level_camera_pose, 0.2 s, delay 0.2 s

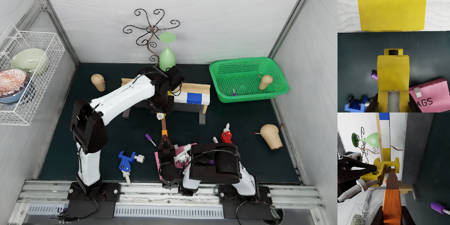R -16 742 348, -11 0 99, -1 100 0, 22. L -31 691 456, 1 98 18, 99 1 -11, 32. Camera 861, 0 84 54, 100 0 0
R496685337489500599499600500022 L492673364501598518599501489032

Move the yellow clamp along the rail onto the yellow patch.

R496685337489500599499600500000 L492672364502598519599500489000
